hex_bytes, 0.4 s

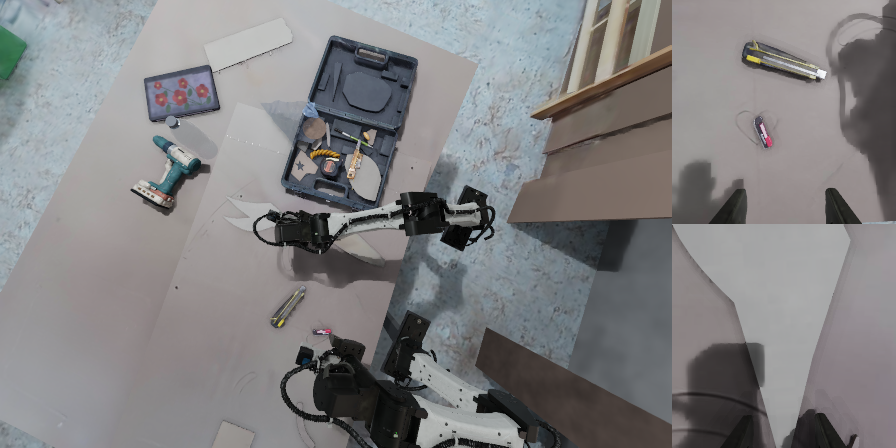R -132 920 77, -41 90 17, 38 0 92, 36. L -15 701 -234, -43 88 18, 35 -2 93, 45. Camera 938, 0 100 9, 100 0 0

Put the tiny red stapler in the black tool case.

8F685F5DE80A8118079E05E77CD9D68C58B36D187D
